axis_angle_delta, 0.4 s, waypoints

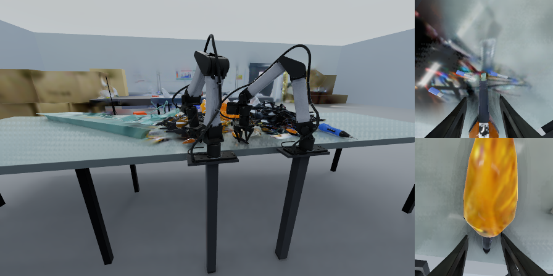R 189 16 17, -1 -1 -100, 29 -96 1, 52. L 231 282 18, 12 -15 -98, -73 -68 1, 51. Camera -623 362 316, 93 -16 -32, -17 -99 0

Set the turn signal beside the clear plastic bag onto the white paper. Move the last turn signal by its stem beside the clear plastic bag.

right position: 0.0 -0.1 0.0; rotation: -0.06 0.34 0.94 0.9; gripper: 1.0
left position: 0.1 0.1 0.0; rotation: 0.24 0.63 0.74 0.5; gripper: 0.9
